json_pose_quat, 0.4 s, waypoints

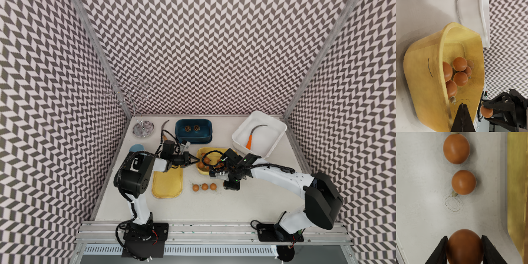R 197 -72 80, 0 25 -97, 99 -17 -4, 35. L 336 74 76, 16 -94 -31, -17 -34 92, 0. Camera -111 64 882, 63 1 -78, 1 -100 0
{"right": {"position": [0.197, -0.072, 0.080], "rotation": [0.096, -0.759, -0.639, -0.084], "gripper": 0.035}, "left": {"position": [0.336, 0.074, 0.076], "rotation": [0.574, 0.810, -0.023, 0.117], "gripper": 0.000}}

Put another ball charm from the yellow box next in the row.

{"right": {"position": [0.206, -0.064, 0.049], "rotation": [0.087, -0.759, -0.636, -0.105], "gripper": 0.030}, "left": {"position": [0.333, 0.076, 0.067], "rotation": [0.562, 0.820, -0.010, 0.104]}}
